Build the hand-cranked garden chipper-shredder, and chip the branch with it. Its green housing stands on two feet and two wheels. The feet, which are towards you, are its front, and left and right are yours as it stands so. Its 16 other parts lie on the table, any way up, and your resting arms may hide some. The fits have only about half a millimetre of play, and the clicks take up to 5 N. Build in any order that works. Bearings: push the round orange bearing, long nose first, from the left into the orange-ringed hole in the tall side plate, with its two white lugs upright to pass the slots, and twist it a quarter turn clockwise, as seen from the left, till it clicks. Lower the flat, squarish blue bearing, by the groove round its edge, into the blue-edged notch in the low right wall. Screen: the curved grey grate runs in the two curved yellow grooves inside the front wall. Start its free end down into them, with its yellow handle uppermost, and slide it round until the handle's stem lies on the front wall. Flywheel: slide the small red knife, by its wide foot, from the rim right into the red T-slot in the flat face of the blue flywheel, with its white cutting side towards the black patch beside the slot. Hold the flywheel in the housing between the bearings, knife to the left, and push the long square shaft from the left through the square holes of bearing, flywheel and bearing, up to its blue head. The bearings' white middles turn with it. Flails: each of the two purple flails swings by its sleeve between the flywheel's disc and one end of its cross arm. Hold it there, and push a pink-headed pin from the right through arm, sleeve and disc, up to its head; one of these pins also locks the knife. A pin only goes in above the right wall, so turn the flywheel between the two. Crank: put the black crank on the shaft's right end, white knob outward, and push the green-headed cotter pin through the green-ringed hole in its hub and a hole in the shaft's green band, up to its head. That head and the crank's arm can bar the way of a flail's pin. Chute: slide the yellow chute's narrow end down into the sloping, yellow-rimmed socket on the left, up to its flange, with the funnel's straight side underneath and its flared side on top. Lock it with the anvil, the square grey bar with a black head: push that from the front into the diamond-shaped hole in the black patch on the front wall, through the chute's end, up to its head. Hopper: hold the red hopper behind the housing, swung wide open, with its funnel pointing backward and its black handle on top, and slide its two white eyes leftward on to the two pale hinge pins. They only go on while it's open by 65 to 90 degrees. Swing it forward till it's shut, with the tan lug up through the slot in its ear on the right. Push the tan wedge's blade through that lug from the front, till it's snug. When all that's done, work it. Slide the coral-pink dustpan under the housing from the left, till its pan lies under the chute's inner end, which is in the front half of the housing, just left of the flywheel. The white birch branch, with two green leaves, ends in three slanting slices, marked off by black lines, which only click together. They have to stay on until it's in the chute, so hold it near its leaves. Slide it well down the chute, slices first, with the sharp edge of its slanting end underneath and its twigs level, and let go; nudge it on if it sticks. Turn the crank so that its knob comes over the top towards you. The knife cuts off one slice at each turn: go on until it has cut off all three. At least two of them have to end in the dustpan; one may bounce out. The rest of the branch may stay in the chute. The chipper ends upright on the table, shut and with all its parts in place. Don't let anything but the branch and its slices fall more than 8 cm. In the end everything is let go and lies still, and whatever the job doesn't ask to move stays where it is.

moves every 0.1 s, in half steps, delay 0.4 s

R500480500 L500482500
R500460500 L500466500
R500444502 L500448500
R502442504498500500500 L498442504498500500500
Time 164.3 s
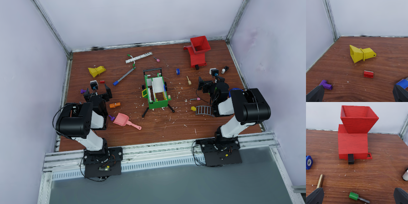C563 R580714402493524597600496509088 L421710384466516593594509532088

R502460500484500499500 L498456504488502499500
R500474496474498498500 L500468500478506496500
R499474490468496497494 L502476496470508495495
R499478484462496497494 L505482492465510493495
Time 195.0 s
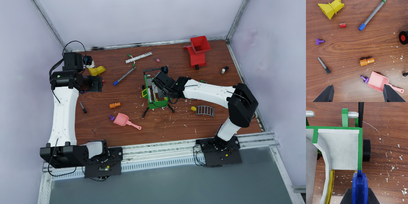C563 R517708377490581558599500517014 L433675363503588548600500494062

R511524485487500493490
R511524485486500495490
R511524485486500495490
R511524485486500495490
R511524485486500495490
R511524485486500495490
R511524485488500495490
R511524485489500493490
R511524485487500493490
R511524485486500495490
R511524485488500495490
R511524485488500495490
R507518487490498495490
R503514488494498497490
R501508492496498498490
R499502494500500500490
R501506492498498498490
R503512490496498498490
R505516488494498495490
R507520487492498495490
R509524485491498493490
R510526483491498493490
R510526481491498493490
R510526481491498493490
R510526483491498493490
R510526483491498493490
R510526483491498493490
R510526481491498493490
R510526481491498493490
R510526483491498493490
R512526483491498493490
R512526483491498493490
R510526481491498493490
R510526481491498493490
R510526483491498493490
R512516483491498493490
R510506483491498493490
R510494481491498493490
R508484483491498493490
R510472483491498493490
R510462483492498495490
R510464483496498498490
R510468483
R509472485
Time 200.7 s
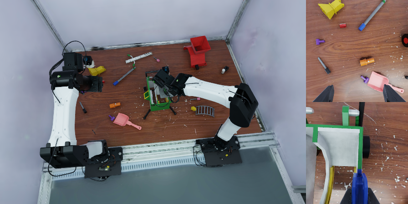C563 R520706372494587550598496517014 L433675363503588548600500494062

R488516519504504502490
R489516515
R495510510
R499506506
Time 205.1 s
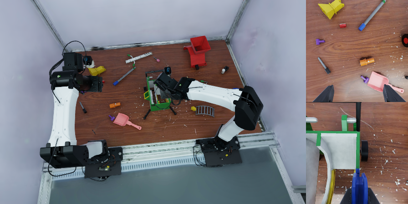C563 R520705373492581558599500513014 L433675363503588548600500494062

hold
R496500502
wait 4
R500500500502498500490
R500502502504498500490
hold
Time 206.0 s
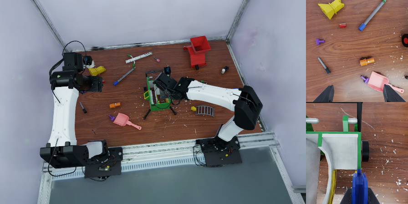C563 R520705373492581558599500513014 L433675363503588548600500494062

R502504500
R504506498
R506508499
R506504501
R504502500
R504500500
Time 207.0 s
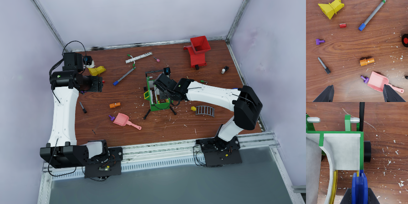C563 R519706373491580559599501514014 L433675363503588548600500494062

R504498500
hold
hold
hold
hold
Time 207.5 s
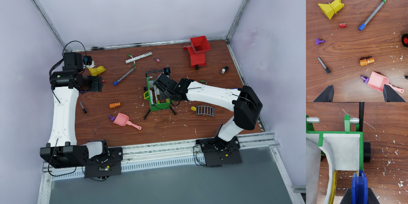C563 R519706374491580559599501514014 L433675363503588548600500494062

hold
hold
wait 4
R504500500498502500490
R506500501496502500490
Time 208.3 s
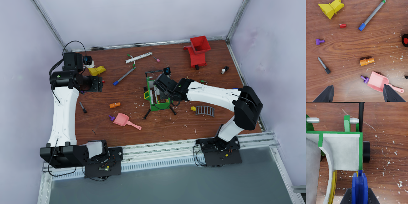C563 R519706374491580559599501514014 L433675363503588548600500494062

R506498503
hold
R498496502
R498496502
R498496502
R498496502
R498496502
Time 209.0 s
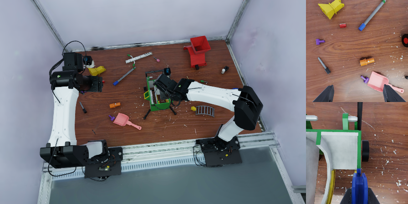C563 R520706373492581559599500514014 L433675363503588548600500494062

hold
R496500500
R494500499
R496500500
R496500500
R496500500
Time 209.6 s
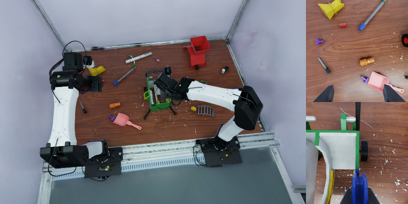C563 R520706373492581558599500514014 L433675363503588548600500494062

R496500500
hold
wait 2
R498498502
R496498502
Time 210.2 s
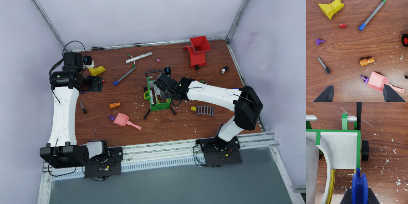C563 R520705373491581558599501514014 L433674363503588548600500494062

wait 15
R500506500
R498506498504500500490
R498508498
R500510498
R505514494
R509518493
R509518493
R509518495
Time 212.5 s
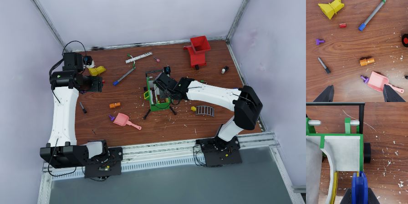C563 R518705374490580559599502514014 L433674363503588548600500494062

R507516495
R509516495
R509516493
R509516493
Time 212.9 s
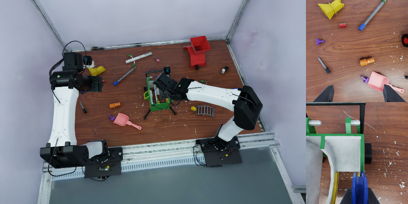C563 R518705374490580559599503513014 L433674363503588548600500494062

R511516493
R511514493
R511514493496500496490
R511514491494500495490
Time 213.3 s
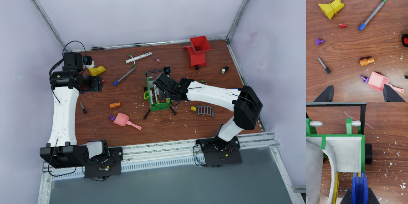C563 R518705374490579560599503513014 L433674363503588548600500494062

R509514491494500495490
R509514491494500495490
R509514493494500495490
R509514493494500495490
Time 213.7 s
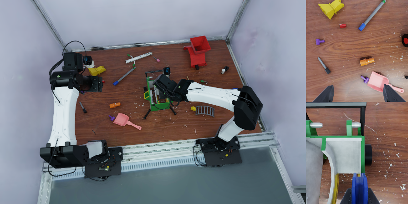C563 R518705375490578562599503513014 L433674363503588548600500494062

R509514491494498495490
R507512491494498495490
R507512493494498495490
R507512493494498495490
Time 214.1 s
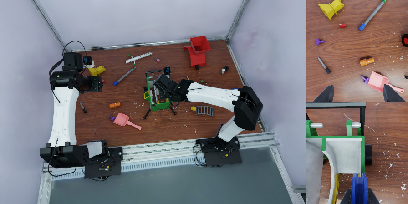C563 R518705375489578562599503513014 L433674363503588548600500494062

R507512493494498495490
R505512492494498495490
R507510493495498493490
R507510493495498493490
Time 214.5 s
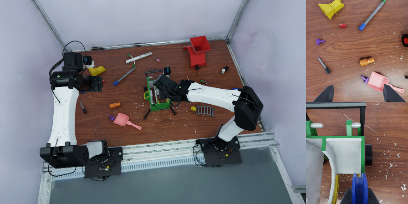C563 R518705375489578562599503513014 L433674363503588548600500494062

R507510493495498493490
R507510493495498493490
R507510493495498493490
R507510493495498493490
R507504493495500493490
R507496493495498493490
R507490495494500495490
R504484496
R496480500
R492478503
R492478503
R492478503
R492478503
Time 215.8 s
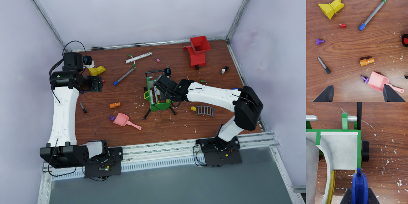C563 R520706373492580559599500513014 L433674363503588548600500494062

R491478505
R491480505
R491480511508500505490
R493482513510502505490
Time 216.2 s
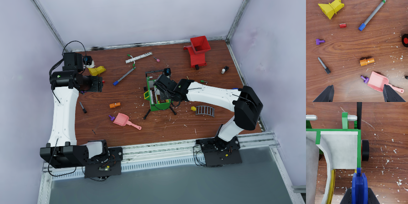C563 R520706373492581559599500513014 L433674363503588548600500494062

R493482515510502505490
R493482513510502505490
R493482513510502505490
R493482513510502505490
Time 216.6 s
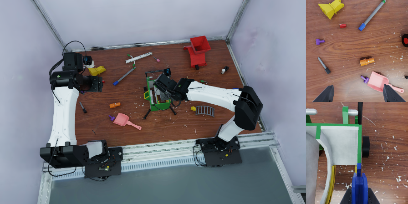C563 R520706371492583556599500514014 L433674363503588548600500494062

R493484513510502505490
R495486512508502505490
R495488508506500503490
R494492503
R492494501
R492496499
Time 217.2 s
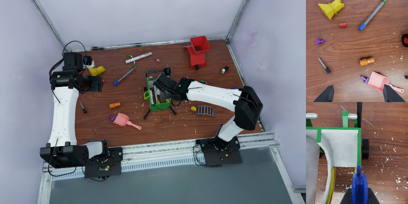C563 R520705373493581558599499513014 L433674363503588548600500494062

R494496497
R496498498
hold
hold
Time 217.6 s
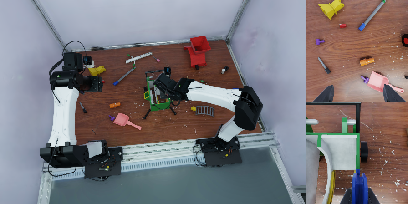C563 R520704374493580560599500513014 L433674363503588548600500494062

R498500496
R500502498
R502502500
R502504500
R502506498
R502508498
R504510498
R506512499
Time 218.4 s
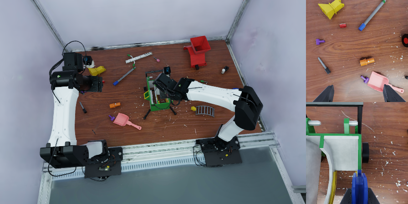C563 R519704374492580560599500514014 L433674363503588548600500494062

R506514497
R508516497
R508516497
R511516495
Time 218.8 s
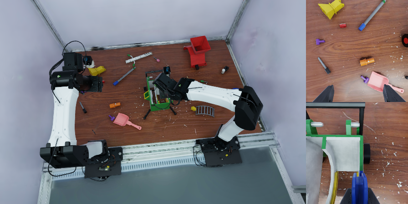C563 R519704374491579560599501514014 L433674363503588548600500494062

R511516495
R511516495
R508514497
R506508499
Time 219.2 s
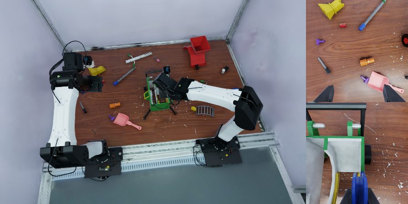C563 R518703374490579561599502514014 L433674363503588548600500494062

R504504500
hold
hold
hold
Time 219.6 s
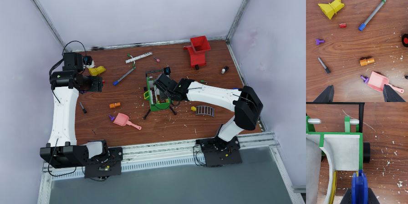C563 R519705374491580559599501514014 L433674363503588548600500494062

hold
R498500498
R498504496
R498504496
R498506496
R496504498
R496506498
R498506498
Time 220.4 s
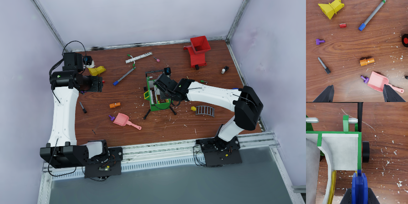C563 R520706373491580559599500514014 L433674363503588548600500494062

R498508498
R498506498
R496504498
R496502496
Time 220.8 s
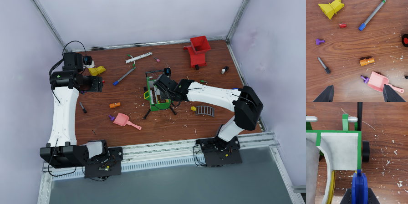C563 R520707373491580559599501514014 L433674363503588548600500494062

R496502496
R498502498
hold
R500508498
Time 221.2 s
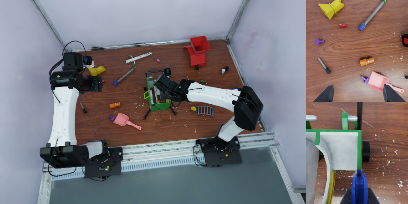C563 R520707373491580559599501514014 L433674363503588548600500494062

R500514498
R502516498
R502518498
R502520496
R502520496
R502518496
R502518496
R502518496496500496490
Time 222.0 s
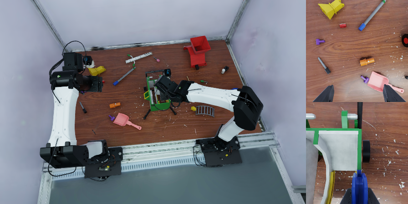C563 R520708373491579560599501514014 L433674363503588548600500494062

R502518496496500496490
R502518496496500496490
R502518496
R502518496496500496490
R502518496496500496490
R502516496496500496490
R502516496494500495490
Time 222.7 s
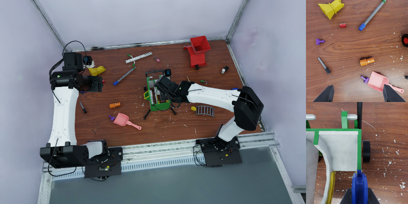C563 R520708373490579561599502513014 L433674363503588548600500494062

R502516496494500495490
R502516496494500495490
R502516496494500495490
R502510498494500497490
R502502500
R504506498492500497490
R505510494492498495490
R505512490490498495490
R505516488489498493490
R507520489489498493490
R509522487487498491490
R509522487487498493490
R509522487487498493490
R509522487487498493490
